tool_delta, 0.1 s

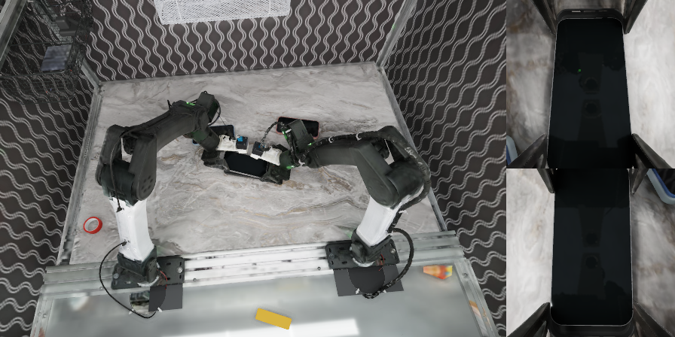R 23 834 427, -66 74 11, 18 1 98, 75. L -95 806 448, 46 88 -9, -18 -1 -98, 71. Camera 848, -2 89 46, 100 2 0

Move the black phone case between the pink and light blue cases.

R500500500500500500460 L503499501500503500490
